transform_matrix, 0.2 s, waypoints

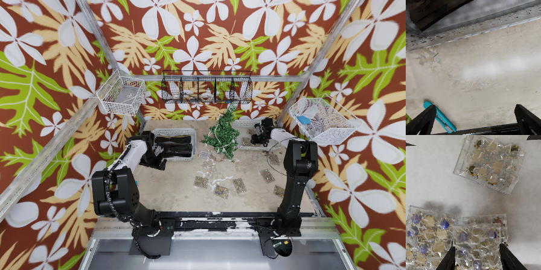R 514 -322 30, 38 5 -92, 9 -100 -2, 52. L 284 338 98, -1 1 -100, -25 -97 0, 90. Camera -47 67 800, 63 0 -78, 0 -100 0
right matrix: 0.919 0.095 0.383 0.514 0.081 -0.995 0.052 -0.322 0.386 -0.017 -0.922 0.030; gripper: 0.052
left matrix: 0.968 -0.249 -0.010 0.284 -0.249 -0.968 0.006 0.338 -0.011 -0.003 -1.000 0.098; gripper: 0.090

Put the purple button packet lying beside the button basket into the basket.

right matrix: 0.918 0.084 0.387 0.518 0.075 -0.996 0.039 -0.325 0.389 -0.007 -0.921 0.021; gripper: 0.070
left matrix: 0.969 -0.248 -0.007 0.284 -0.247 -0.969 0.007 0.338 -0.009 -0.005 -1.000 0.099
